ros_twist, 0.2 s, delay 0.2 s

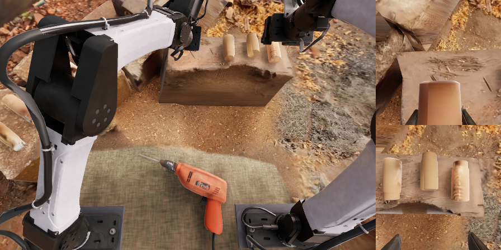R 487 -267 337, 47 -2 -88, -3 -100 0, 68. L 550 -11 267, 62 -11 -78, -15 -99 3, 41. Camera 64 -5 768, 36 -2 -93, -1 -100 2

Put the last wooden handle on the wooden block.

right_twist: {linear: {x: 0.000, y: 0.000, z: 0.000}, angular: {x: 0.00, y: 0.00, z: 0.00}}
right_gripper: {position: 0.068}
left_twist: {linear: {x: -0.002, y: -0.001, z: -0.009}, angular: {x: 0.01, y: 0.02, z: -0.01}}
left_gripper: {position: 0.025}
